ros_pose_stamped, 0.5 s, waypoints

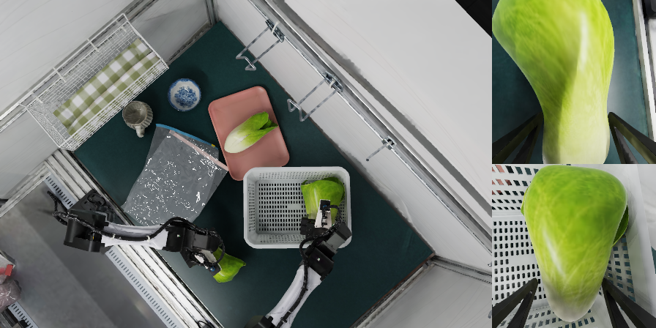R 561 -201 75, 46 25 -85, 66 -74 14, 93. L 198 -24 55, -5 -48 -87, -100 7 1, 93. Camera 420 9 1398, 6 8 -100, 74 -67 -1
right_pose: {position: {x: 0.5608, y: -0.2010, z: 0.0749}, orientation: {x: -0.891, y: -0.363, z: -0.270, w: 0.030}}
right_gripper: {position: 0.0931}
left_pose: {position: {x: 0.1983, y: -0.0243, z: 0.0552}, orientation: {x: 0.660, y: -0.708, z: 0.167, w: 0.187}}
left_gripper: {position: 0.0930}

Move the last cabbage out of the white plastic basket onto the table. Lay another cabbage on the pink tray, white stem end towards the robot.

right_pose: {position: {x: 0.5709, y: -0.1957, z: 0.0566}, orientation: {x: -0.891, y: -0.362, z: -0.274, w: 0.024}}
right_gripper: {position: 0.0934}
left_pose: {position: {x: 0.2007, y: -0.0252, z: 0.0543}, orientation: {x: 0.660, y: -0.708, z: 0.170, w: 0.185}}
left_gripper: {position: 0.0934}
